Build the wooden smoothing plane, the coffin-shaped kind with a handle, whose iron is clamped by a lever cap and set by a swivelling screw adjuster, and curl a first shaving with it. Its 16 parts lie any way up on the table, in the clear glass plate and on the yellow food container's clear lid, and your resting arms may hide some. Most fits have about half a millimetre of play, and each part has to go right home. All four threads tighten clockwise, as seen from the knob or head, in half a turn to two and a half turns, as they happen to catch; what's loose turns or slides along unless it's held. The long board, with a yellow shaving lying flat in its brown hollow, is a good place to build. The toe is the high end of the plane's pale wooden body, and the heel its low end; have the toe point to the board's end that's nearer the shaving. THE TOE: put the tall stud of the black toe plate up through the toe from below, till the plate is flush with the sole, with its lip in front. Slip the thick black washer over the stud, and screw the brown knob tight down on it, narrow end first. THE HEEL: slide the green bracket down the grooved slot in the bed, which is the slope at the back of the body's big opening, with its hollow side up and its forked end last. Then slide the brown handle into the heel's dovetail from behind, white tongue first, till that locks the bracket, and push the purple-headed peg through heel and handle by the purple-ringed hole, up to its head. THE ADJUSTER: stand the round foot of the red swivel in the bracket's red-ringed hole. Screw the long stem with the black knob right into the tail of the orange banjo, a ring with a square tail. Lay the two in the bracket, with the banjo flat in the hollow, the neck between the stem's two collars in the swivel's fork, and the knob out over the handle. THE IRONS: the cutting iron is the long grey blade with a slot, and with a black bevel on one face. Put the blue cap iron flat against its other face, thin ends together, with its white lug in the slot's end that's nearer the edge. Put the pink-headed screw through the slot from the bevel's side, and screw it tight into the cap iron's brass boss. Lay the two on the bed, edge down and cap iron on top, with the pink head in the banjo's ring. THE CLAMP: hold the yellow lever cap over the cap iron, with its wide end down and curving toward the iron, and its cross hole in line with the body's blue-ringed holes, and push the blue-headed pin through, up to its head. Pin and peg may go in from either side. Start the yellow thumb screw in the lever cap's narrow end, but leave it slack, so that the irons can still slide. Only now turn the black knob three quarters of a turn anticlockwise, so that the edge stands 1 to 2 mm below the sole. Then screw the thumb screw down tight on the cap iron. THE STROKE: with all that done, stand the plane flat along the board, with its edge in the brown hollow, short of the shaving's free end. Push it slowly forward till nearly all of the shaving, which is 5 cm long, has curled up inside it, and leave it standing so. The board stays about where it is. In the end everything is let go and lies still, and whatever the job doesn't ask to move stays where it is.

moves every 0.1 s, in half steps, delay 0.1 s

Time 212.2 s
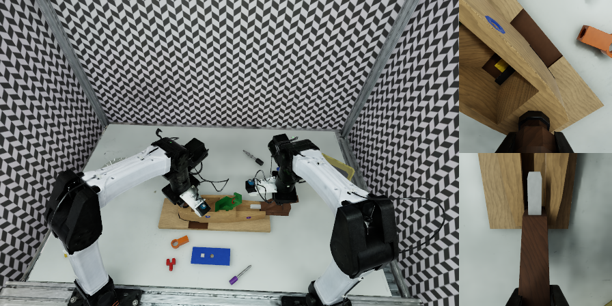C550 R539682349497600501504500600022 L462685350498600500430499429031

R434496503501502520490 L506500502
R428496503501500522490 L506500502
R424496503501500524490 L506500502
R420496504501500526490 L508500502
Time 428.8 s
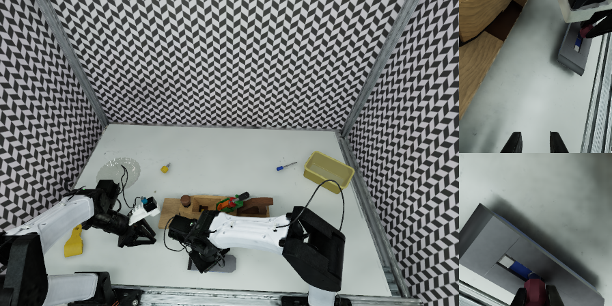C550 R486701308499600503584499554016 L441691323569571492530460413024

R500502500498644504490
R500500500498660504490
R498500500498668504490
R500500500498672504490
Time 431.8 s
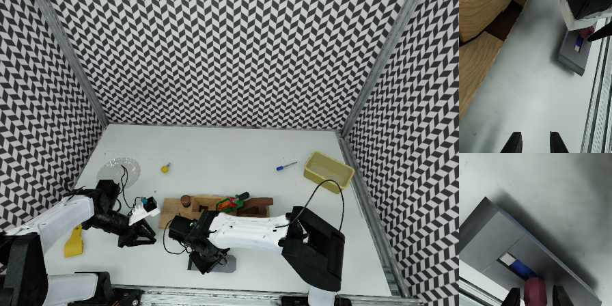C550 R486702308500600501560499580028 L441691323569571492530460413024

R496500502502336498500
R496500502502338498500
R494498502502338498500
R494498502502338498500
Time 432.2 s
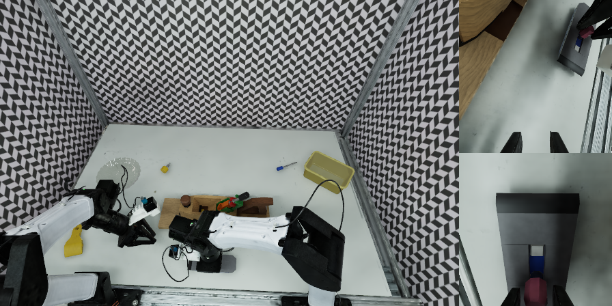C550 R485702308500600501487499599028 L441691323569571492530460413024

R496498502502336498500
R494498502502336498500
R494500502502336498500
R494498502502336498500
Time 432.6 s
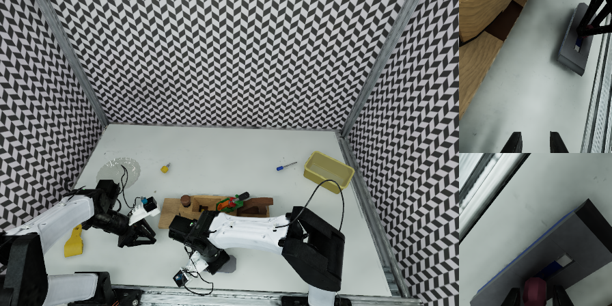C550 R485702308501600501422500562028 L441691323569571492530460413024

R494498502502336498500
R494498502502382500500
R494500502500426502500
R494500502500462502500
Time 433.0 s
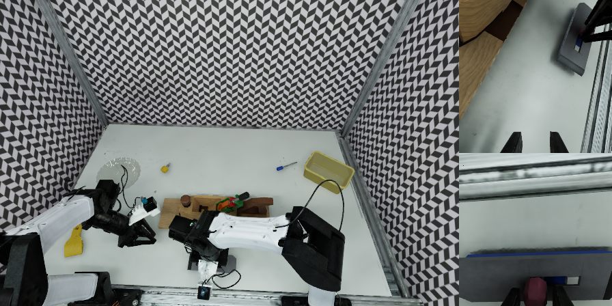C550 R485702307501600501400501504028 L441691323569571492530460413024

R494500502500480502500
R494498502500490502500
R494498502500494502500
R494500502
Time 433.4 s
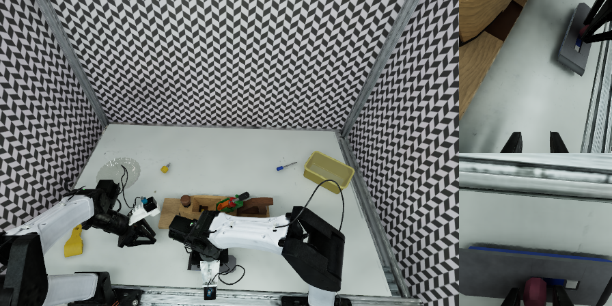C550 R485702307501600501400501496028 L441691323569571492530460413024

R496500502
R496498500
hold
hold
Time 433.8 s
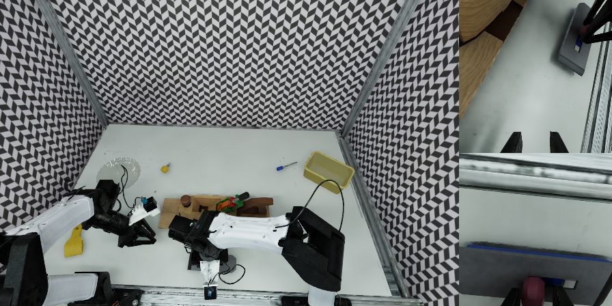C550 R485702308501600501400501495028 L441691323569571492530460413024

hold
R498500500500502502472
R498500500500502500472
R498500500500502500484
R500500500500502500484
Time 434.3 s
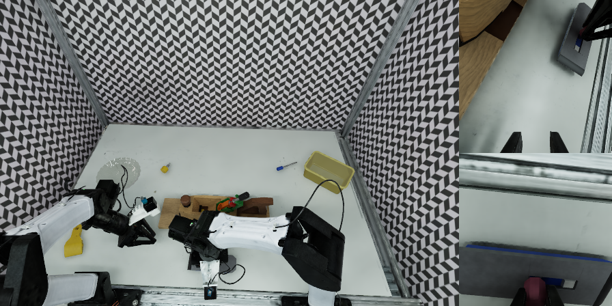C550 R485702308500600501400500495016 L441691323569571492530460413024

R500500500500502500484
hold
R500504500
R500502500500538502490
R500502500500576502490
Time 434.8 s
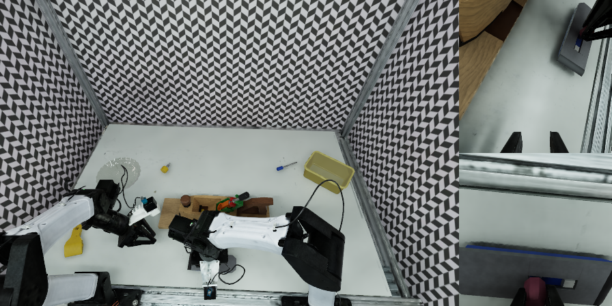C550 R485702308500600501400500499016 L441691323569571492530460413024

R500502500500606502490
R500504500498620504490
R500502500498628504490
R500502500498632504490
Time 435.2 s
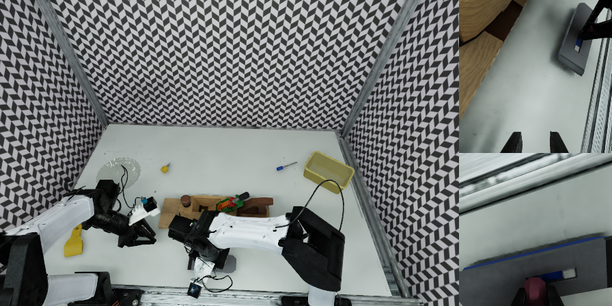C550 R485702308500600501413499549016 L441691323569571492530460413024

R500504500498636504490
R500504500498636504490
R500504500500600502490
R500504500500562502490
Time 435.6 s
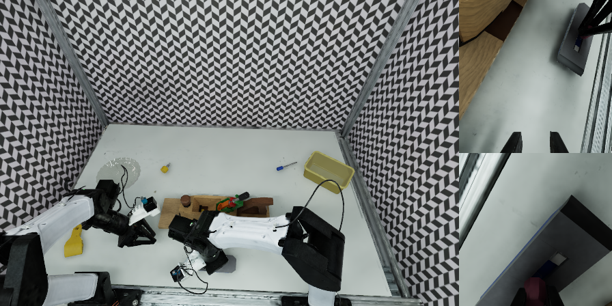C550 R485702308499600501457498590016 L441691323569571492530460413024

R500506500500570502490
R500504500500590502490
R500504500500614502490
R502504500498626502490
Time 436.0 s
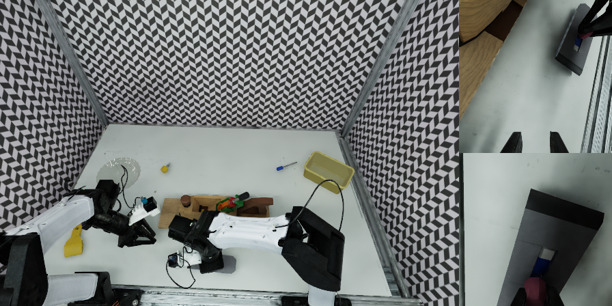C550 R485702308499600502495498600016 L441691323569571492530460413024

R500504500498632504490
R500504500500634504490
R500504500500636504490
R502504500498636504490
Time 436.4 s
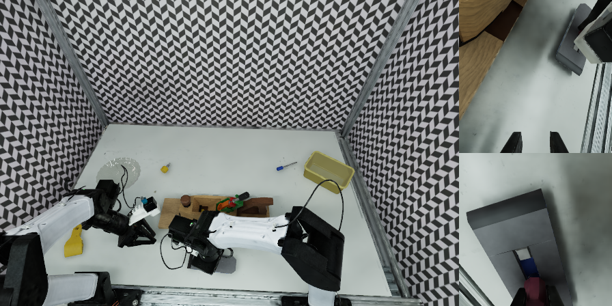C550 R485702308499600502555499584016 L441691323569571492530460413024

R502504500500598502490
R502506500500560500490
R502506500500568500490
R502504500500590502490
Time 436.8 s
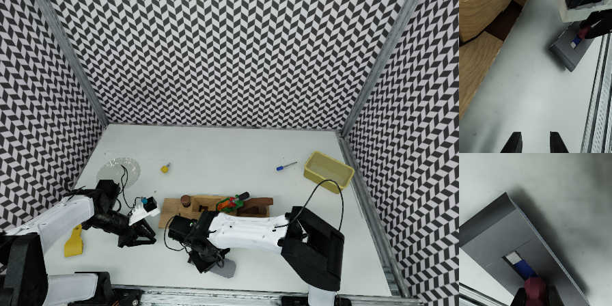C550 R486702308499600502584499553016 L441691323569571492530460413024

R502504500500614502490
R502504500500626504490
R502504500500632504490
R502504500500634504490
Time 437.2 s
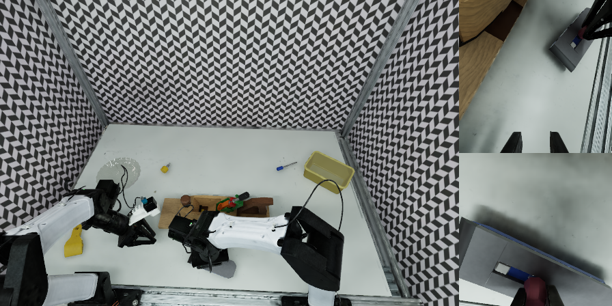C550 R486702308499600503600501500016 L441691323569571492530460413024

R502504500498636502490
R502504500498636502490
R502504502500598502490
R502502502502562502490
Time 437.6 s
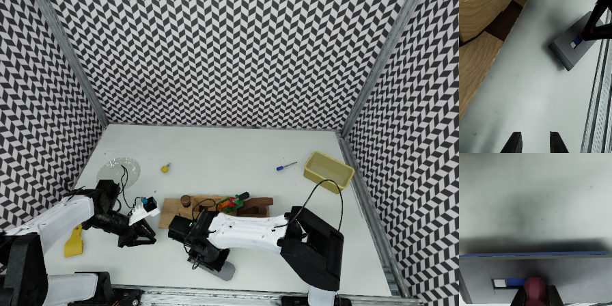C550 R485702307499600502582501442016 L441691323569571492530460413024

R502502502502532500490
R502504504502516500490
R502502502502508500490
R502502502
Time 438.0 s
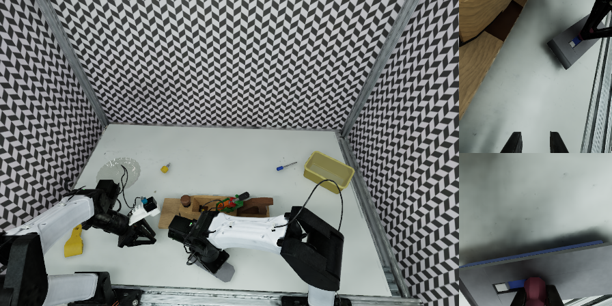C550 R485702307499600502573501432016 L441691323569571492530460413024

R504502502
R504502502
R504502502
R504502502
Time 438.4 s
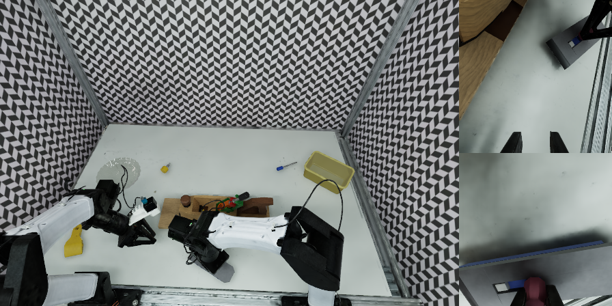C550 R485702307499600502572502431016 L441691323569571492530460413024

R504502502
R504502502
R504502502
R504502502
R504502502
R504502502
R504502502
hold
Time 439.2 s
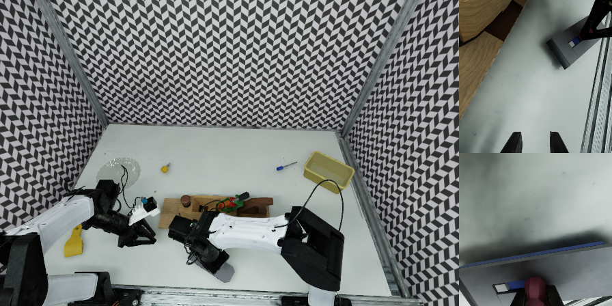C550 R485702307499600502573502431016 L441691323569571492530460413024

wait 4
R502490498
R500480494500502500490
R500470490500504500490
R499460488500506500490
R497450486498508502490
R493442486498508504490
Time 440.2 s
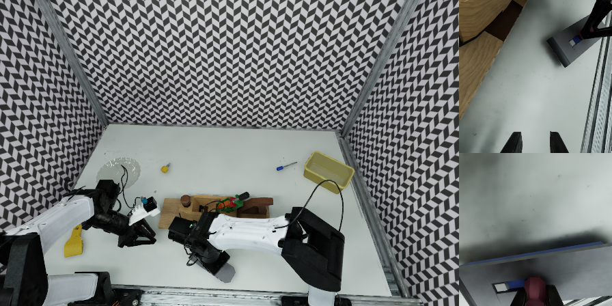C550 R487702306502600502572500431016 L441691323569571492530460413024

R487446489498496508490
R484452493500482510490
R482458495500460508490
R482462495500440508490
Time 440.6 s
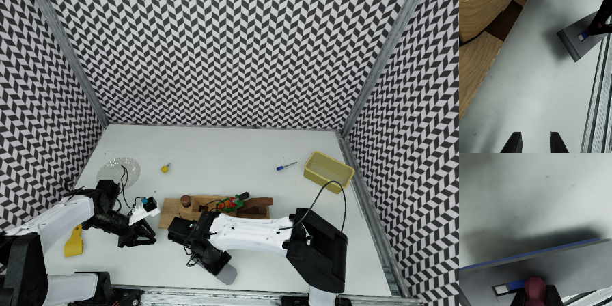C550 R487699305502600502576500435016 L441691323569571492530460413024

R482464497500416508490
R482464497500398508490
R480464497500374506490
R480464497500358506490
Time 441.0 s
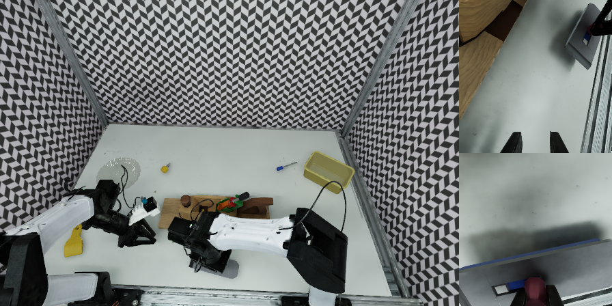C550 R487699305502600502596498473016 L441691323569571492530460413024

R480464497500348506490
R478466499500342508490
R478466499500338508490
R476466499500338508490
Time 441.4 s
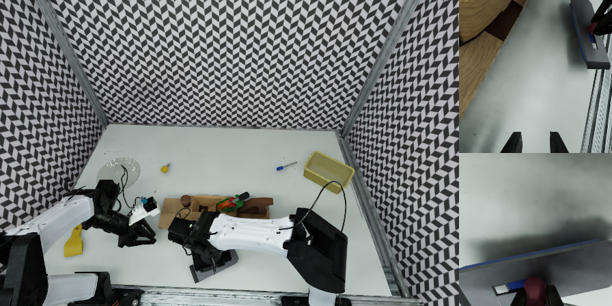C550 R488699306503600501589497545016 L441691323569571492530460413024

R476466499500336508490
R476466499500336508490
R476466497500346508490
R476466497500356508490
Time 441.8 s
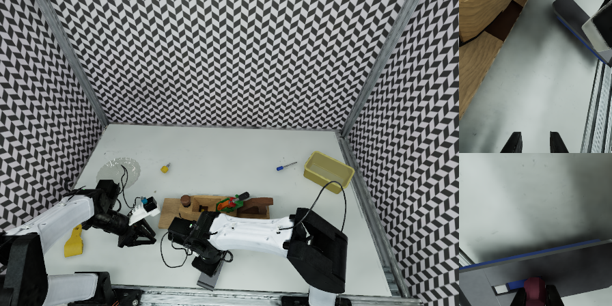C550 R488699306503600502533498594016 L441691323569571492530460413024

R476466497498380510490
R476466495498398510490
R476454499503428516490
R478444503507450522490
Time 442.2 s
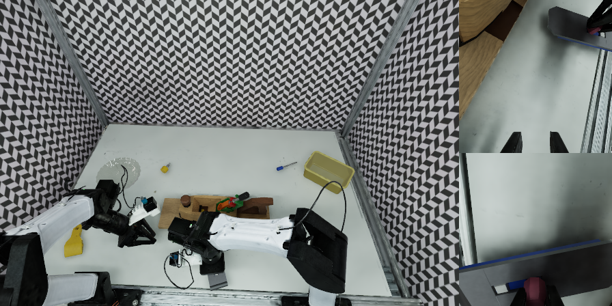C550 R487699306503600502482499598016 L441691323569571492530460413024

R478424507513462533490
R482414511518466541490
R483412513520466545490
R479414513522464547490
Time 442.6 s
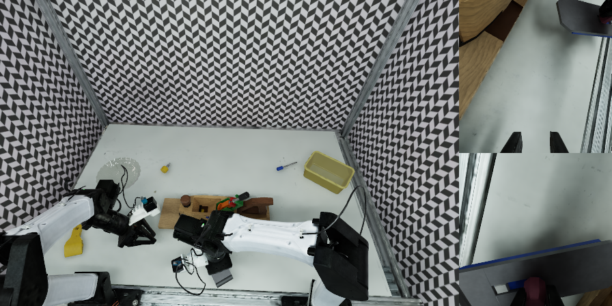C550 R489690307490599509465488593016 L441691323569571492530460413024

R475420515524464547490
R473422519524464549490
R469422519524464551490
R465420522526464553490
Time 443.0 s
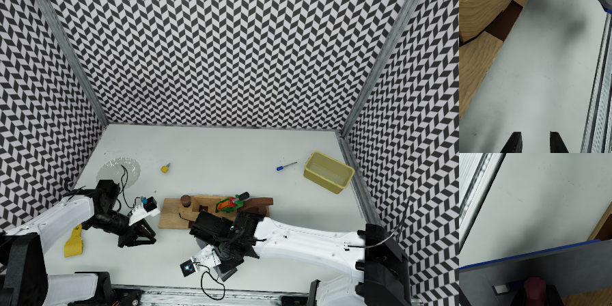C550 R491683309472594518454471584016 L441691323569571492530460413024

R463418518526462555490 L508488508506500496540
R459418514525460557490 L519478517514498489540
R457418514525460557490 L535456526525500481534
R454418512525460557490 L550436534535500474514
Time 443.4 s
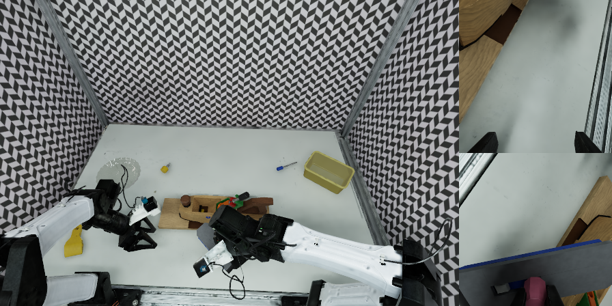C550 R492678312455586523448454572016 L442689324571570494529463412071

R452424508520466549490 L541444528529500477507
R452422506522466551490 L543438524529502473500
R454420506522464553490 L547434524529504471500
R458424506520468549490 L543440518525504473500
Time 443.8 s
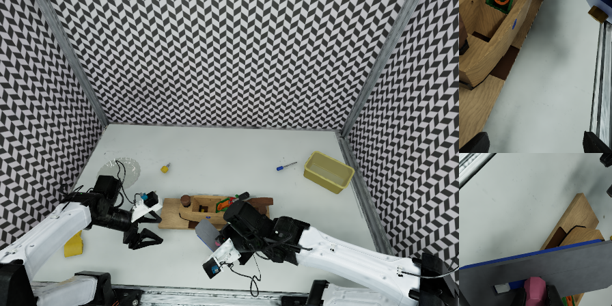C550 R492675314441578523447442562016 L449681326578562503524473407077

R458418506522466551490 L545432512527508471500
R454414504524462555490 L546426508529508469500
R458418502524466551490 L542434504525510473500
R460416502526464553490 L544428498527512471500
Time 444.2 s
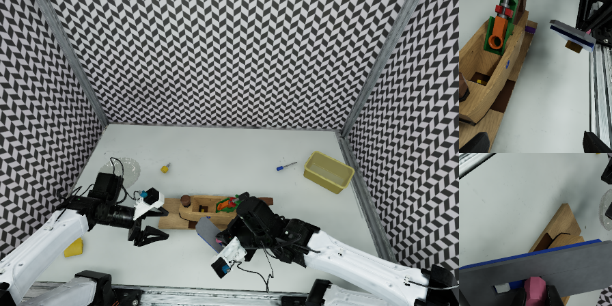C550 R492674316431569521448432553016 L455671326586551506516484403077

R460412502528462555490 L546424492525514469500
R462414504526464553490 L542430490525514471500
R464414500526464551490 L537432486523514473500
R464412498528464551490 L533440487521512475500
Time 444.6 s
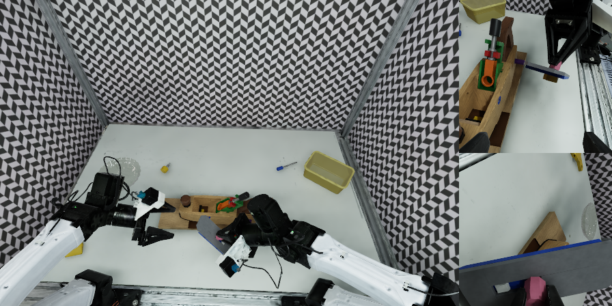C550 R491673317421559518453423543016 L461661323592539504508492401077

R466416496526466549490 L533446485519512477500
R468418495526468545490 L529450487517510479500
R470418495524472541490 L522458495515508483500
R472420495522474537490 L520466499511506485500
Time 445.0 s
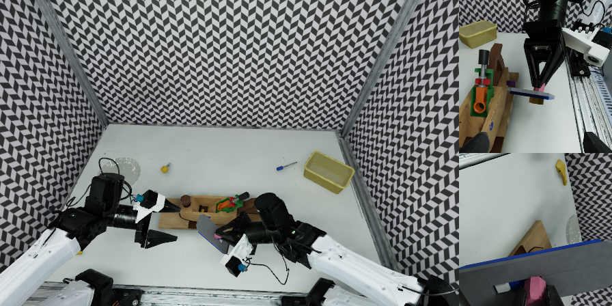C550 R490671317414549514458416535016 L466655319595531500501497400077

R474428495519476533490 L520474499511504487500
R476434493517478529490 L520476499512504489500
R478438493515480529490 L518476501512502489500
R480438495515480527490 L516476505512500489500
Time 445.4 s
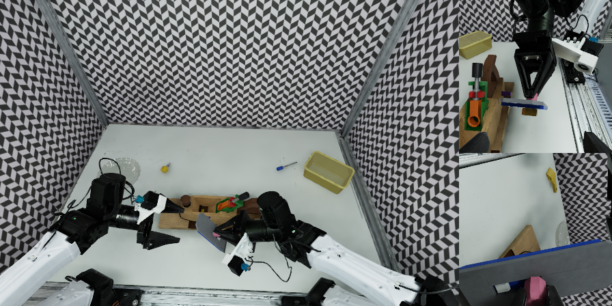C550 R490670318411544512461413530016 L468653317596527497497498400077

R482438497515482527490 L516480503512500491500
R482438495515482527490 L514480505512498491500
R482438493515482525490 L510484510512498493500
R482440493513484523490 L507488516512494495500
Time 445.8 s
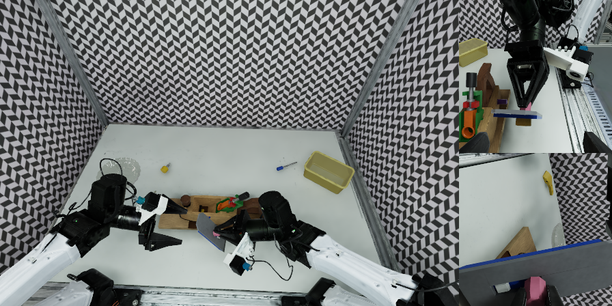C550 R490669318409541511463411528016 L470651315597524494494499400077

R482440495513486521490 L505490516510494498500
R482442495511486522490 L503492516510494498500
R484446495511488520490 L503494516510494498500
R486454497509490516490 L503492516510494498500
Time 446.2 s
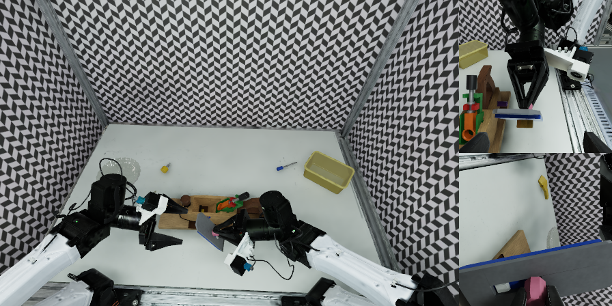C550 R489667317407537508466409525016 L470651316597524495495500400077

R490462498507494512490 L503494514508496498500
R494472500504496508490 L500496510506496498500
R496482502 L500498506
R500494502
